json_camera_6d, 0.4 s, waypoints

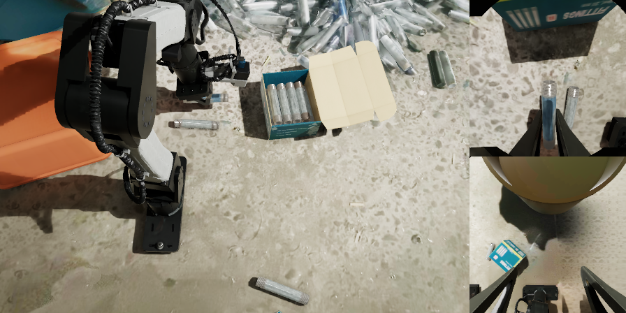R 124 437 286, 44 38 81, -2 91 -42, 94. L -64 -132 824, 23 39 89, 1 92 -40, 20. Camera 750, 0 -42 -91
{"right": {"position": [0.124, 0.437, 0.286], "rotation": [0.899, -0.171, -0.403, -0.015, 0.907, -0.420], "gripper": 0.094}, "left": {"position": [-0.064, -0.132, 0.824], "rotation": [0.973, -0.104, -0.206, 0.013, 0.916, -0.400], "gripper": 0.020}}

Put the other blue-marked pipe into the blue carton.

{"right": {"position": [0.124, 0.436, 0.286], "rotation": [0.899, -0.171, -0.403, -0.015, 0.908, -0.419], "gripper": 0.094}, "left": {"position": [-0.012, -0.146, 0.775], "rotation": [0.833, -0.554, 0.013, 0.519, 0.771, -0.369], "gripper": 0.007}}
